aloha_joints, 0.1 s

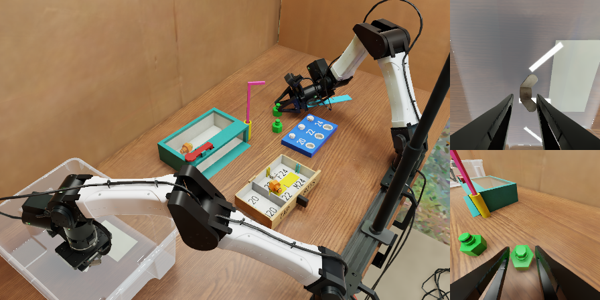R joints -26 128 64 12 -61 -47, 459 -316 36, 66 65 -38, 70 -72 -2, 40. L joints 28 153 142 -71 4 25, 483 491 32, 15 1 -99, 3 -100 0, 36. Camera -44 666 779, 46 -60 -66, -79 -61 0
[0.481, 2.668, 2.471, -1.233, 0.062, 0.443, 0.40, -0.462, 2.236, 1.112, 0.215, -1.067, -0.823, 0.44]

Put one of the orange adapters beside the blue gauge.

[0.481, 2.668, 2.471, -1.233, 0.062, 0.443, 0.40, -0.441, 2.083, 1.104, 0.057, -1.018, -0.890, 0.44]
